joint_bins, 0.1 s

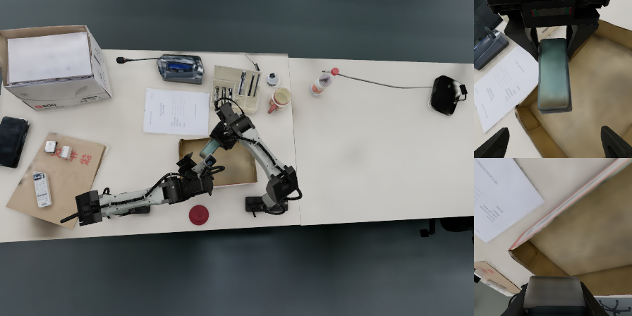R joints 33 100 86 -67 -19 72, 264 -69 150, -6 36 -93, -60 -76 -25, 45. L joints -78 80 63 -40 -36 -20, 166 -2 188, 66 -31 -68, -63 -73 -28, 94. Camera 9 8 1331, 15 -14 -98, -1 -99 14

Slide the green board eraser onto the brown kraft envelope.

128 128 129 128 128 129 0 128 128 129 127 128 127 255
